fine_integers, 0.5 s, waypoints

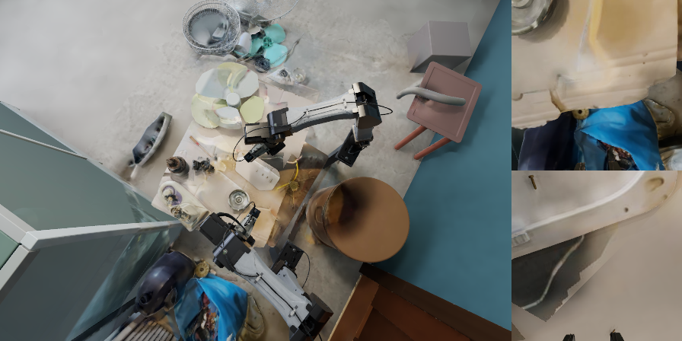R 306 -68 85, 8 2 -100, 95 -32 7, 22. L 214 279 153, -1 1 -100, -100 3 1, 16. Camera 212 169 974, 9 -14 -99, -85 -53 0
30586,-6846,8548,25280,18155,1186,2226,21431,27867,15289,21897,-22499,-151,1562

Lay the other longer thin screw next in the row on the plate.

31056,-14904,5364,28654,13008,802,2250,21426,27866,15283,21893,-22494,-160,1604
